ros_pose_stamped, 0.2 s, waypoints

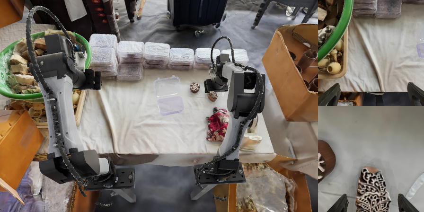R 421 -281 35, 24 2 -97, 5 -100 0, 68. L 276 273 321, 48 -1 -88, -3 -100 0, 93. Camera -176 24 878, 52 -2 -85, -5 -100 -1
right_pose: {position: {x: 0.4214, y: -0.2807, z: 0.0346}, orientation: {x: -0.992, y: -0.027, z: -0.120, w: 0.005}}
right_gripper: {position: 0.0680}
left_pose: {position: {x: 0.2759, y: 0.2727, z: 0.3214}, orientation: {x: 0.968, y: -0.015, z: 0.249, w: 0.003}}
left_gripper: {position: 0.0932}

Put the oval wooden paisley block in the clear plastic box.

right_pose: {position: {x: 0.4156, y: -0.2800, z: 0.0288}, orientation: {x: -0.993, y: -0.025, z: -0.112, w: 0.006}}
right_gripper: {position: 0.0672}
